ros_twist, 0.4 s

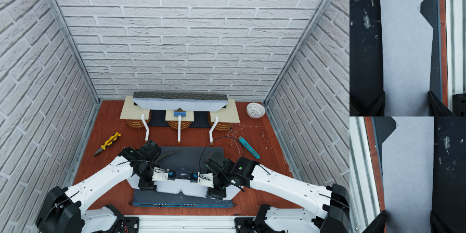R 124 -86 110, 3 32 -95, 99 -12 -1, 59. L 149 136 104, -5 -31 -95, -99 11 1, 59. Camera -118 64 890, 63 -1 -78, 0 -100 1

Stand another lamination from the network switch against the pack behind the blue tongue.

right_twist: {linear: {x: 0.001, y: 0.001, z: 0.002}, angular: {x: 0.00, y: 0.00, z: 0.00}}
right_gripper: {position: 0.042}
left_twist: {linear: {x: 0.001, y: -0.001, z: 0.000}, angular: {x: 0.00, y: 0.00, z: 0.00}}
left_gripper: {position: 0.042}
